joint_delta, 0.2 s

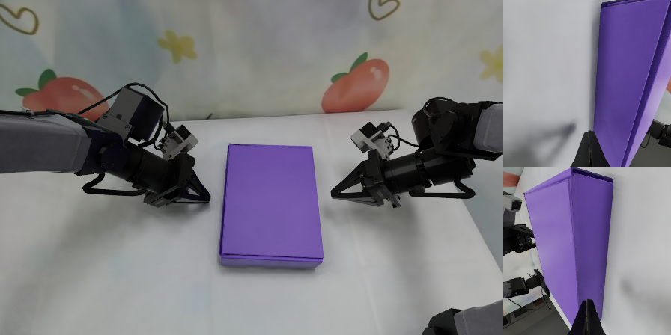R joints -11 97 50 -48 -48 -8, 266 -228 65, 9 76 -65, -7 -64 -76, 0. L joints -31 112 62 -16 43 -34, 288 12 29, -10 -72 -69, -6 -69 72, 0. Camera 33 -24 541, 52 -9 -85, -8 -99 6

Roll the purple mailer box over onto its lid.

R498498498490489494500 L502502506495501501500
